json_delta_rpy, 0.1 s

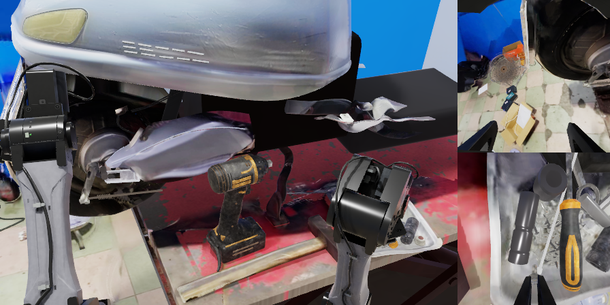R 273 -383 40, 43 -15 -89, 11 -97 21, 8. L 153 323 403, 68 50 -53, 27 -85 -46, 79. Camera -580 11 884, 83 -4 -56, -5 -100 0

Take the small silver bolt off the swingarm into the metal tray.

{"right": {"position": {"x": -0.3, "y": -0.1, "z": 0.6}, "rotation": {"roll": 0.0, "pitch": -0.2, "yaw": 0.1}, "grip": 0.00}}
